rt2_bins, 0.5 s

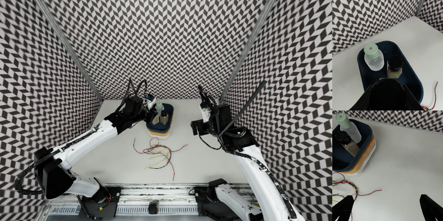R 287 -232 290, 69 16 -71, 24 -97 1, 94. L 385 26 265, 66 -48 -57, -59 -81 0, 40. Camera -41 -55 796, 63 1 -77, 0 -100 -1

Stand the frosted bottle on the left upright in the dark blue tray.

0 128 128 128 128 128 128 0 127 129 83 129 127 127 255
